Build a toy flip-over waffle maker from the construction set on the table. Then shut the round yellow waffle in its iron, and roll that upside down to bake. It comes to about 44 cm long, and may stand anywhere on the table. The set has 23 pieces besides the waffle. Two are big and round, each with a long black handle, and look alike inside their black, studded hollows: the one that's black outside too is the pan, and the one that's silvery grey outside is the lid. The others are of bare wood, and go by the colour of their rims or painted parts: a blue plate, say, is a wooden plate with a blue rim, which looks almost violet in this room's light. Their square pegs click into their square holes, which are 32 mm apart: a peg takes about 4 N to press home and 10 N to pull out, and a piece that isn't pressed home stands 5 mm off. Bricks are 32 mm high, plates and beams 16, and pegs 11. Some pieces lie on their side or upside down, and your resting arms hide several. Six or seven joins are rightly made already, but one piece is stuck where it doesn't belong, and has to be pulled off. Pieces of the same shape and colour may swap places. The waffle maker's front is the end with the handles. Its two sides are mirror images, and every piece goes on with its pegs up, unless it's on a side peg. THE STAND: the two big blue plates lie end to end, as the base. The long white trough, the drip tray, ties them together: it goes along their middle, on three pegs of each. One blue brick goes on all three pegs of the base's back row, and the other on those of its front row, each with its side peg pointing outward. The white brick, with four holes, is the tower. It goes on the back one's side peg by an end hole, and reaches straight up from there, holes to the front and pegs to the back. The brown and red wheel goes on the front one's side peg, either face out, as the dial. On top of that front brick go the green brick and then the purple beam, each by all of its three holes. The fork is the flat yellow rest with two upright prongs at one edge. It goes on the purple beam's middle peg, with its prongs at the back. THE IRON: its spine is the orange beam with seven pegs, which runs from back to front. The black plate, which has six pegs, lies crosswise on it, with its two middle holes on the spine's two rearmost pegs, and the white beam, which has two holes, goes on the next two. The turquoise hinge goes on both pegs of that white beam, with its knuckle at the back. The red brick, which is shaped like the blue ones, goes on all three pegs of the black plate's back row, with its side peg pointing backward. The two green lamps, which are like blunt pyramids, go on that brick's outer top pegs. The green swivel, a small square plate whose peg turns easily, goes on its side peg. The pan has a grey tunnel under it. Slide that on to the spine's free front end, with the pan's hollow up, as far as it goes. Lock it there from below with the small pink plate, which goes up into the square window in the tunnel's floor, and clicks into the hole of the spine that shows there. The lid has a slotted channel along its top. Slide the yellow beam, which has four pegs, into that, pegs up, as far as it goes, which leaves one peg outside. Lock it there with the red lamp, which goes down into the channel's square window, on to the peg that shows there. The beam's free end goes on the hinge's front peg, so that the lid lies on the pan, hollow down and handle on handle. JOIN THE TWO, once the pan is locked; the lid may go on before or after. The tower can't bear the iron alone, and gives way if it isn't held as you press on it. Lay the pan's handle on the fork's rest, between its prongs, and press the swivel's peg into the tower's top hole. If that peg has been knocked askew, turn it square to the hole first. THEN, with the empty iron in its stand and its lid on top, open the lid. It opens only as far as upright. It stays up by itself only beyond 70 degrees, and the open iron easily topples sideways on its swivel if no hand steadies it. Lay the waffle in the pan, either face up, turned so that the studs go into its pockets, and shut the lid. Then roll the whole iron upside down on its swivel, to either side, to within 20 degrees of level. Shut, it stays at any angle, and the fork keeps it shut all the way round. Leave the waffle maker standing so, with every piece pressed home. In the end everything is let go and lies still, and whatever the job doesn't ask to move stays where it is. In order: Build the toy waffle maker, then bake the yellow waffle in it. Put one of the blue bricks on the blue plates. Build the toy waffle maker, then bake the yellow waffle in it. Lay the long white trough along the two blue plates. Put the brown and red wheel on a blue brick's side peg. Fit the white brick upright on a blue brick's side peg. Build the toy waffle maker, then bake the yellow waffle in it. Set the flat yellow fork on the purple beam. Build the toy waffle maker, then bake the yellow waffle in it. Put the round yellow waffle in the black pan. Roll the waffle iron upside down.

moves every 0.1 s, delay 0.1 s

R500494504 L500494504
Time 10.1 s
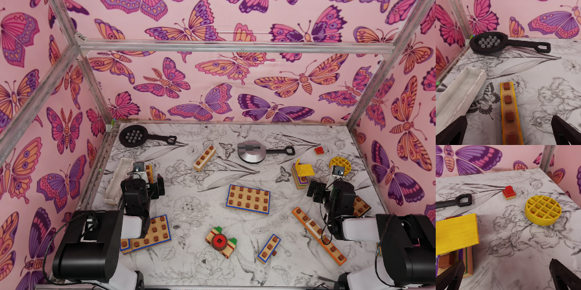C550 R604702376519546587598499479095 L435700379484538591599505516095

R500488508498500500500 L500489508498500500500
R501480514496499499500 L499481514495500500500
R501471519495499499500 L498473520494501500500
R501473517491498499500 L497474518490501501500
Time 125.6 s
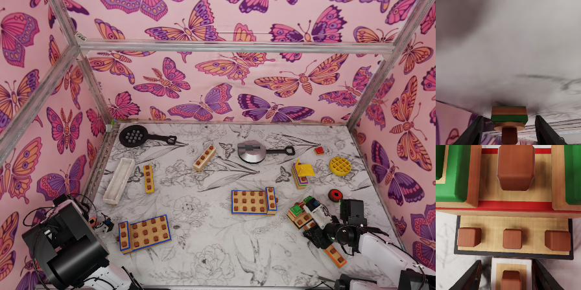C550 R585717336469586540582503557057 L392718308478593469582500443058

R503501507505502498500 L500502499
R503501507505502498500 L500502499
R503501507505502498500 L500502499
R503501507505502498500 L500502499
R503501507505502498500 L500502499
R503501507505502498500
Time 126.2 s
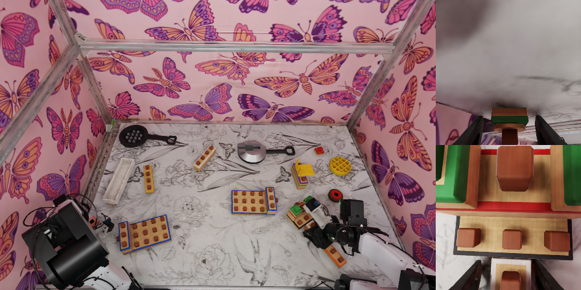C550 R585717336469586541582503556057 L392719307478592469582500443058

R503501506504502498500
R502500504503501498500
R502500502
hold
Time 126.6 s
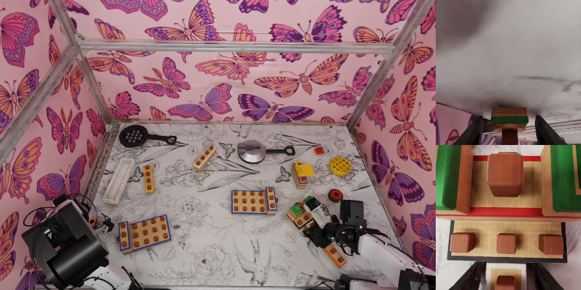C550 R586717338470585543583501555057 L392719307478592469582500443058

hold
hold
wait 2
R501500501501500499460 L500501499500500500460
R501500501501500500460 L500501499500500500460
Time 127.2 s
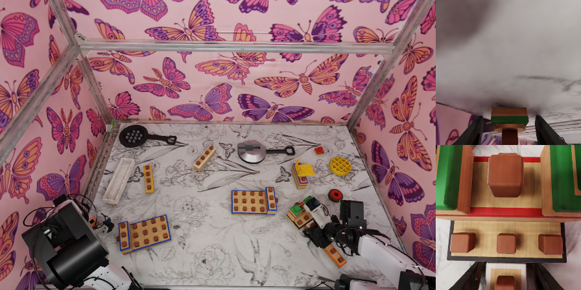C550 R586717338470585544583500555048 L391719307478592468582500443049

R501500501500500500478 L500501501501500500477
R501500500500500499485 L500501503502500500486
R501500500500500499485 L500501503502500500486
R501500500500500499485 L500501503502500500486
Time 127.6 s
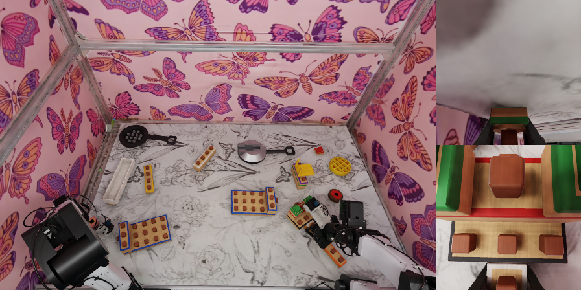C550 R586717338470585544583500555032 L391719306478592467582499443031

L500501503
L500501503
L500501503
L500501503
L500501503
L500501503
L500501503
L500501503
R501494501 L500491503
R501488501 L500481503
R501473501 L506472519508501499490
R500459502 L510463536514503500490
R485450505502491502490 L521464559523506498490
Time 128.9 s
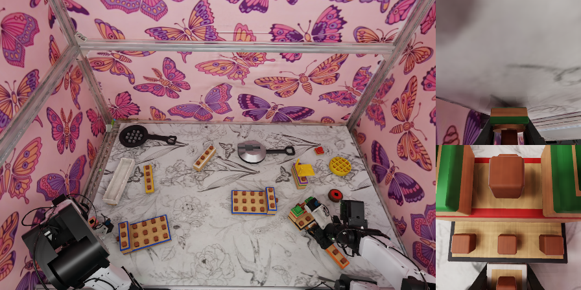C550 R587715336474587542584499554032 L392716307478592469582500442031

R470447506503483503490 L533471573528507495490
R451462499501472504490 L545476576530508491490
R441475493500465505490 L551476576531507488490
R435486487499461505490 L557473575533507486490
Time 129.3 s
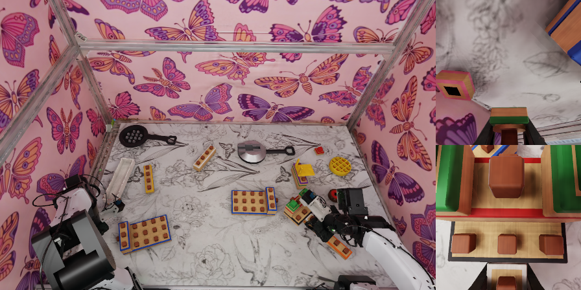C550 R579704337469587537573497569032 L401710327480598492575510434031

R432488485500459507490 L560470575533508485490
R431486483502459508490 L567470571532509482490
R431485481503459510490 L572470568531510480490
R434493477503461511490 L578471560530511477490
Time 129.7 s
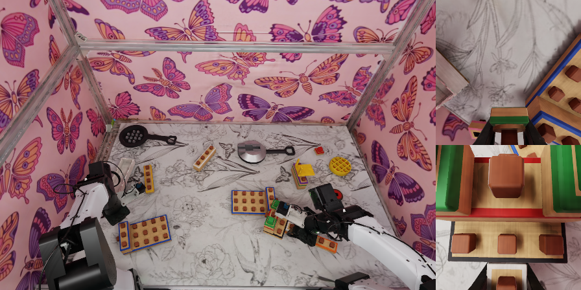C550 R561705330459590516538501593032 L420707345495598517568516429031

R437501475502462511490 L582472554528512476490
R454510486502474511490 L587476543525514474490
R468517497502486512490 L591481533522515472490
R480514504503494512490 L593483522520516471490
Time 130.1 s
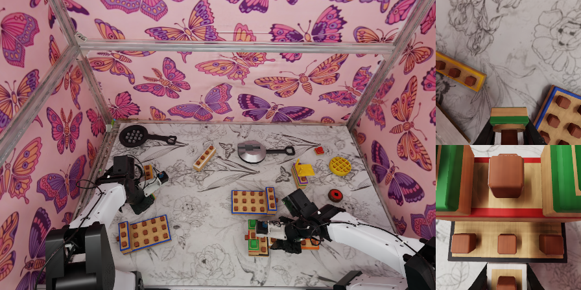C550 R548711321456590499504503600032 L444705357519592535560517422031

R483510505502497511490 L595482515519517470490
R482500507503497512490 L594481504517519469490
R485498505501498510490 L593480496515520468490
R488498502500498508490 L589480484513521468490
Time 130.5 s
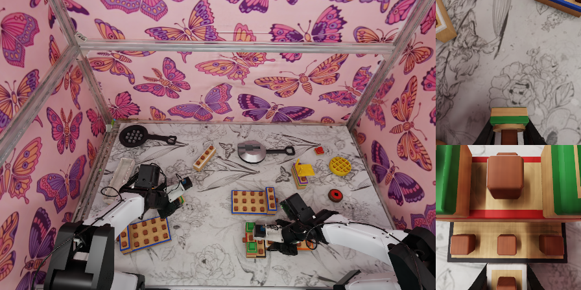C550 R546716323453588501502500600032 L471708356546581536548511413031

R490499500499498507490 L586480475511523468490
R491501500498499506490 L580480463508524469490
R492502499498499506490 L575478456506525469490
R493503498498499505490 L567476447504526470490
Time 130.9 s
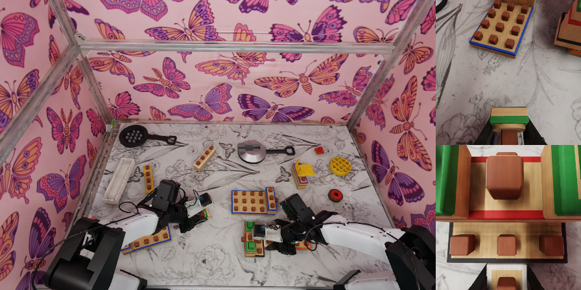C550 R545717323450587502501499600032 L495711343571565525529504404031

R494504498498499504490 L560475441502527470490
R495503497497499503490 L548478456503521475490
R496503497497499503490 L539482474503515480490
R496503497497499503490 L530482493505508485490
